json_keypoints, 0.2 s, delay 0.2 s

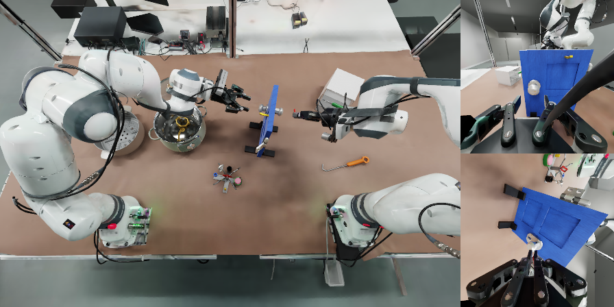R 384 -263 236, 41 75 -51, -27 64 72, 5. L 463 -57 205, -20 -94 -28, -98 21 0, 56. Camera -51 22 935, 35 1 -94, 0 -100 -1
{"right": {"points": [335.2, -353.0, 298.2, 387.7, -270.7, 227.4, 380.9, -254.6, 245.5]}, "left": {"points": [486.6, 56.2, 238.4, 425.6, -48.7, 205.2, 499.7, -64.4, 205.1]}}

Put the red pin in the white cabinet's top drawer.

{"right": {"points": [359.9, -374.3, 320.1, 410.8, -300.5, 239.7, 400.2, -285.9, 248.9]}, "left": {"points": [486.5, 56.3, 238.3, 425.2, -48.6, 205.1, 499.8, -64.4, 204.9]}}
